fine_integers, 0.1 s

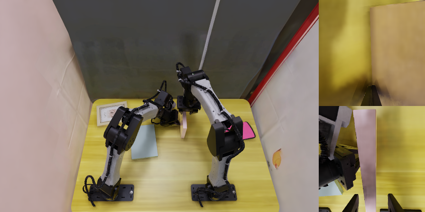R 336 -113 147, -5 4 -100, -4 -100 -4, 39. L 341 -88 12, -5 -67 -74, -3 -74 67, 0. Camera -108 13 966, 51 0 -86, 0 -100 0
33589,-11322,14711,-31018,596,770,3871,34148,-8783,1190,24062,-531,-446,0

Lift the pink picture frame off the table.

34205,-11311,15315,-31270,734,142,6005,34344,-8694,998,24165,-481,-371,0
